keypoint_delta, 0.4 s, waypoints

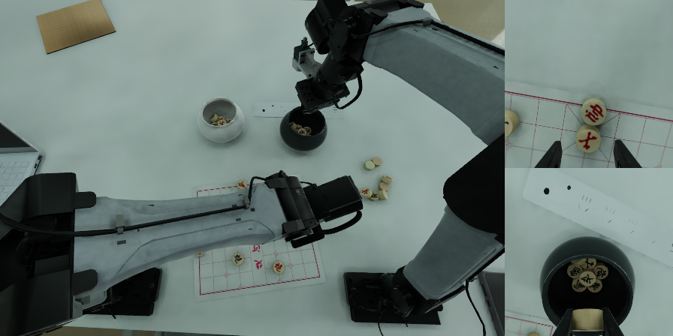R 141 430 351, -9 97 21, 93 0 38, 25. L 115 509 84, 29 95 10, 31 0 -95, 45. Camera 561, -1 92 40, 100 1 0

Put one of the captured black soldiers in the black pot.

R500501499511500502490500494 L499503500497500492495501501
